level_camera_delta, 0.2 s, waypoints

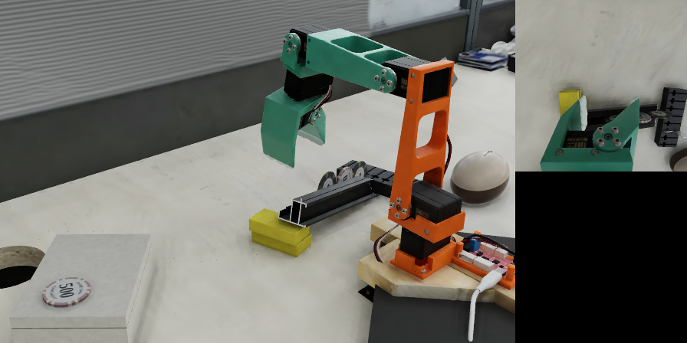R 32 261 627, -12 97 20, 58 -9 81, 45. Camera 352, 0 42 91, 100 1 0

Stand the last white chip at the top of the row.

R485491482508489507499
